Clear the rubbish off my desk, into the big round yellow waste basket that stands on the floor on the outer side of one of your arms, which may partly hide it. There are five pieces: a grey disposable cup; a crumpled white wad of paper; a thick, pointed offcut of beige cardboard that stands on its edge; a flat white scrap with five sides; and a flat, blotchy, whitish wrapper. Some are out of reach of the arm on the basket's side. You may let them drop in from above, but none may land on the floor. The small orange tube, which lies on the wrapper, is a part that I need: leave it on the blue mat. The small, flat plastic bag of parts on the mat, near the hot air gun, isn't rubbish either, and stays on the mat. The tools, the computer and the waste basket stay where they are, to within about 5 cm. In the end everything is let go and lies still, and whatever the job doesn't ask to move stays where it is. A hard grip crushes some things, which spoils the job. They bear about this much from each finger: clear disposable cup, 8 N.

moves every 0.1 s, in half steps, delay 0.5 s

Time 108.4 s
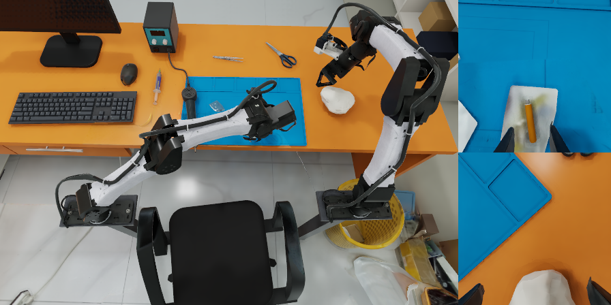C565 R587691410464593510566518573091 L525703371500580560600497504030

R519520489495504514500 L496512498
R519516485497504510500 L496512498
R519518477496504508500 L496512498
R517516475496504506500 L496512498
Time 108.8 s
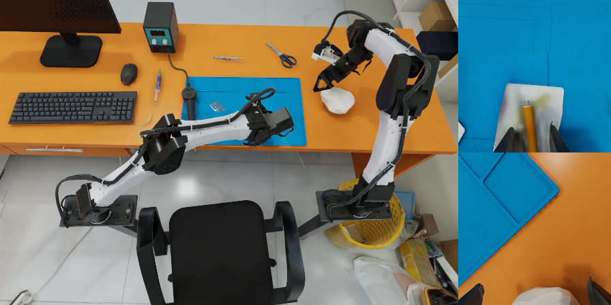C565 R588699409457590502566530569091 L524707371500579561600497504030

R517510479498504506500 L496512498
R515504485500504506500 L496512498
R513498487 L496510498
R511494489 L498512498
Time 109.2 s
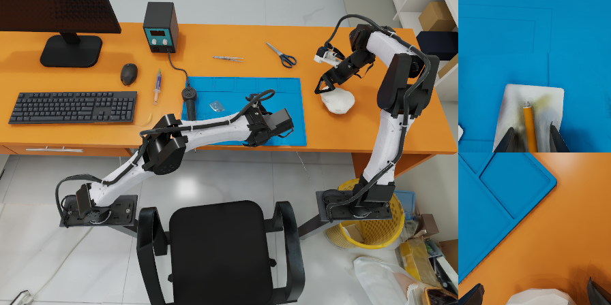C565 R590702408454589500565534568091 L524707371500578562600497504030

R511492491 L498510498
R510490493 L498510498
R510490493 L498510498
R508488494 L498510498
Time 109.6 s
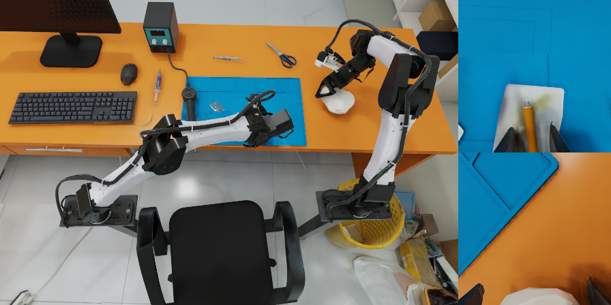C565 R591704407453588499565535568091 L524707371499578563600498504030

R504486498 L498510498
R500488500502500500463 L498510498500500502470
R500494500500500500463 L498510498500500502470
R500500500500500500483 L498510498498502502492
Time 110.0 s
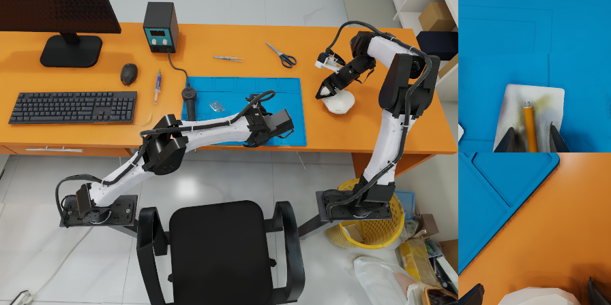C565 R591705406452588498565537567091 L524707371499578563600497504030

L500510500498502502493
L500508498498502502493
L500508498498502502493
R500500500 L500500500500500500493
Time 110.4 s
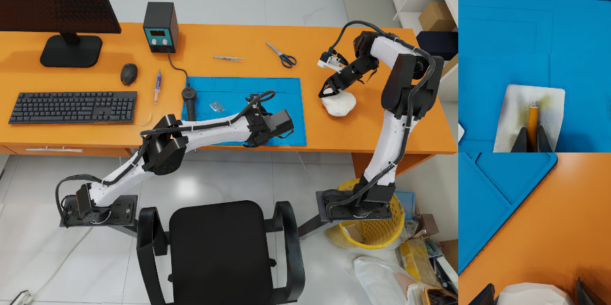C565 R592703405451587500565536567055 L524707371499577563600497505008

hold
hold
hold
hold
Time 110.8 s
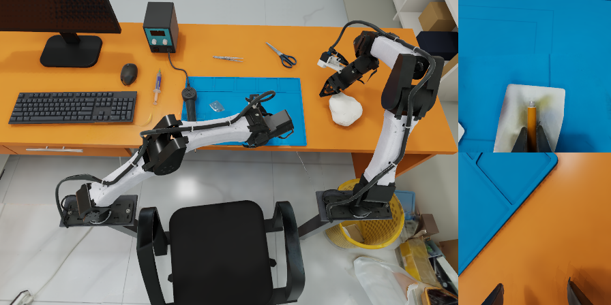C565 R592703405451587500565536567055 L524707371499577563600498505008

R498488502500500500537 L500488500
R498478504500500500537 L500478500
R496450508502500498517 L500448502
R493424516508500496500 L504420504
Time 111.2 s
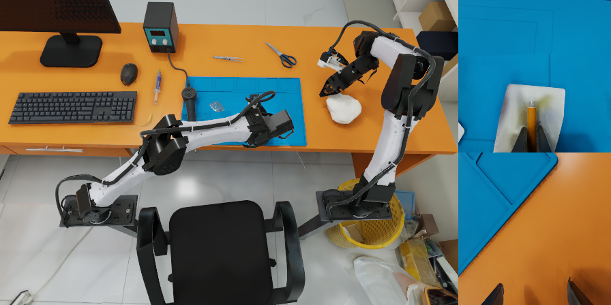C565 R592703405451587500565536567055 L524707371499577563600498505008

R493420512517500485500 L509414526505506490493
R494428502521500475500 L508422544505512488493
R497446484522502463500 L491442562502520492493
R496472466518504457500 L475436585502524492493
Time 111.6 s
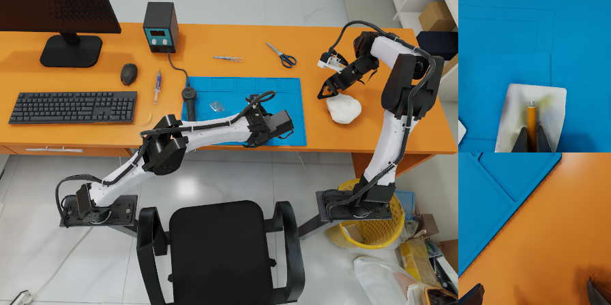C565 R592701404451587497565539565091 L522707370496578562600501505008

R502494456513508451500 L469430594504526494493
R508502454513510449500 L471430591504530494493
R512504457515514447500 L480446575504530496493
R514504459515516445500 L485462561504530496493
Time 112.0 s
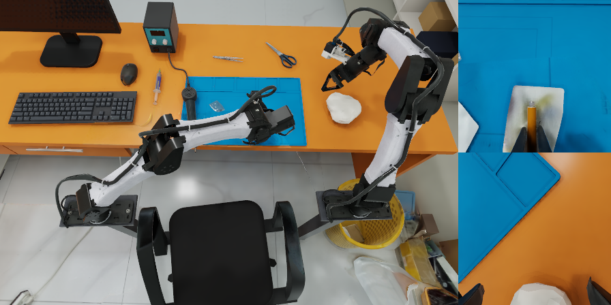C565 R592688405458591508567525570091 L523705373499579561600501500008

R516504461517518445500 L494476546504524496493
R518504461517518445500 L496480534504520496493
R522504461519520445500 L503476524506514492493
R522502463521522445500 L499488520504510494493
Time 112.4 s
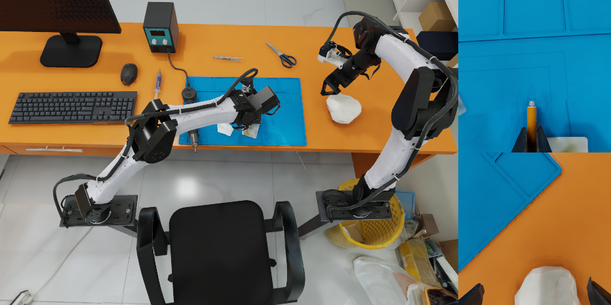C565 R590686398480596519570501571091 L517705387506579561600500490008

R524500465523524445500 L497492518502506496493
R524498471523524449500 L495496516
R523496481518522459500 L493498516
R523494485518520465500 L493498516
